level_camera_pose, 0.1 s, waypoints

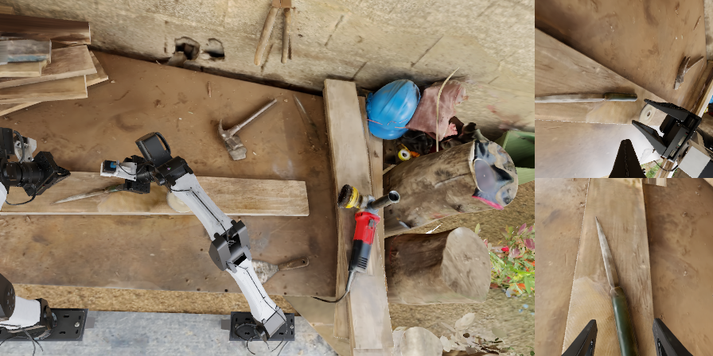R -153 1036 386, -71 70 0, -9 -9 99, 51. L -280 963 362, 50 77 39, 60 -64 48, 0. Camera 1147, 26 89 38, 96 -28 0
R462759347429570500491491599051 L430741341550577539560436548000

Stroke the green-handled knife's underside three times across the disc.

R462758346429570500492492599052 L430741341550577539560436549000
